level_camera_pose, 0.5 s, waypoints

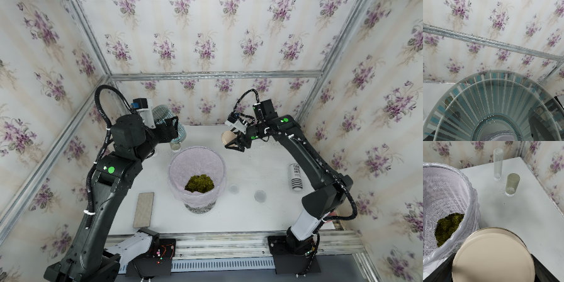R 82 558 481, -76 61 23, 28 -1 96, 75. L -155 410 435, 26 22 94, 93 -33 -18, 76. Camera 878, 0 77 64, 100 0 0
R521639370424561523528499596075 L461602359526522594593467482076

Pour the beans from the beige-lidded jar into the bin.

R521659378439576522535501594059 L455610373524520595595476481059
